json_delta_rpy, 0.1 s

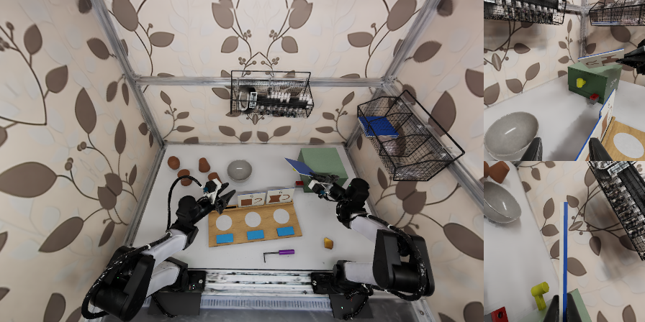R 365 -229 209, 76 64 -8, 42 -40 82, 5. L 289 115 218, 67 -75 1, -75 -67 0, 38. Camera -124 55 898, 63 1 -77, 1 -100 -1

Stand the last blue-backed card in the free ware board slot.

{"right": {"position": {"x": -1.0, "y": 8.5, "z": 2.8}, "rotation": {"roll": 2.8, "pitch": 2.5, "yaw": 0.7}, "grip": 0.00}, "left": {"grip": 0.42}}
